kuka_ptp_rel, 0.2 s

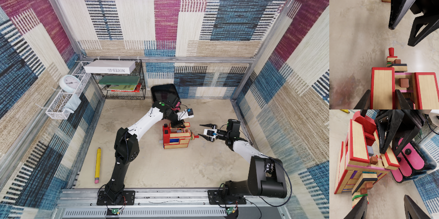R joints -5 82 39 7 -64 -71, 335 -185 159, 42 87 -26, 79 -21 58, 53. L joints -37 124 120 -57 29 42, 369 -78 173, 2 -65 -76, -100 -5 2, 31. Camera -105 47 911, 63 -1 -78, -1 -100 1

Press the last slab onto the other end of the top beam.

L: PTP_REL {A1 0.13, A2 -0.39, A3 -1.66, A4 1.20, A5 0.05, A6 0.14}
L: GRIP(0.0)
